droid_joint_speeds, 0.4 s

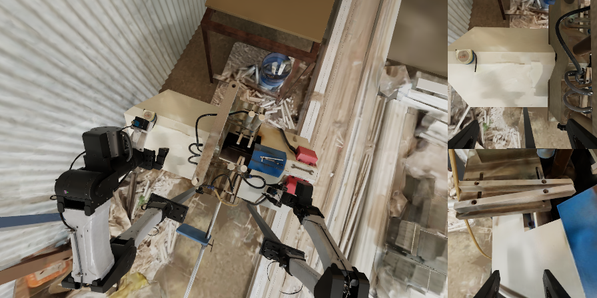R joints 11 101 42 -18 -45 -67, 266 -134 14, 3 73 -69, 100 -8 -5, 46. L joints 13 76 97 -83 6 10, 276 358 303, 48 1 -88, 3 -100 0, 95. Camera 287 102 834, 12 5 -99, 35 -94 0

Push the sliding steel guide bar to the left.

[-0.14, -0.27, 0.28, -0.50, 0.22, 0.09, 0.00, 0.00, 0.00, 0.00, 0.00, 0.00, 0.00, 0.00]
